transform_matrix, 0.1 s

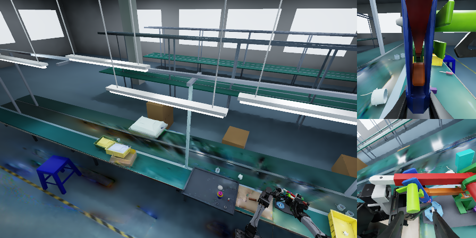R 363 -148 225, 91 2 -42, -16 -91 -38, 44. L 423 -149 153, -6 -100 7, -100 6 0, 29. Camera -861 589 1754, 80 25 -54, 30 -95 0
right matrix: 0.387 -0.156 0.909 0.363 -0.415 -0.910 0.021 -0.148 0.824 -0.385 -0.416 0.225; gripper: 0.044
left matrix: 0.001 -0.998 -0.064 0.423 0.072 0.064 -0.995 -0.149 0.997 -0.003 0.072 0.153; gripper: 0.029

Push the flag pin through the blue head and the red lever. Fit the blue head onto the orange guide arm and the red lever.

right matrix: 0.265 -0.133 0.955 0.368 -0.476 -0.879 0.009 -0.149 0.839 -0.457 -0.296 0.248; gripper: 0.045
left gripper: 0.000
